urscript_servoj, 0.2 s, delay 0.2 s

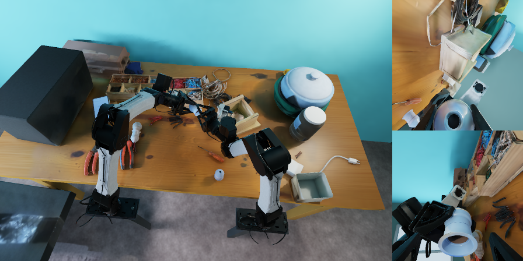R joints 30 116 47 65 -15 85, 427 -16 145, 71 70 -7, -1 -8 -100, 83. L joints -19 125 95 -21 53 -71, 455 14 138, 10 -87 -47, 47 -38 80, 40. Camera -133 -33 935, 50 3 -86, 8 -100 2
servoj([0.5202, 2.0183, 0.8213, 1.1264, -0.2614, 1.4911]) # right
rq_move(31) # right
servoj([-0.3303, 2.1848, 1.6617, -0.3689, 0.9204, -1.2403]) # left
rq_move(148) # left

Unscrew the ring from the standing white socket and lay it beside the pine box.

servoj([0.5244, 2.0138, 0.8230, 1.0975, -0.2566, 1.4922]) # right
rq_move(69) # right
servoj([-0.3304, 2.1914, 1.6684, -0.3738, 0.9180, -1.2364]) # left
rq_move(176) # left
